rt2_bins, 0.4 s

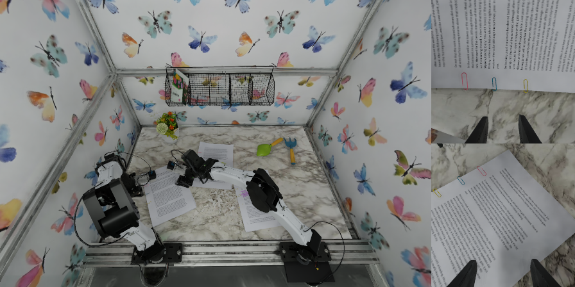R 321 248 62, 12 69 -71, 98 -17 0, 60. L 243 423 78, 6 -16 -99, -90 -44 1, 34. Camera -123 67 890, 63 -1 -78, -1 -100 0

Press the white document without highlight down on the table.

0 128 128 127 128 128 128 95 128 128 128 128 128 128 163
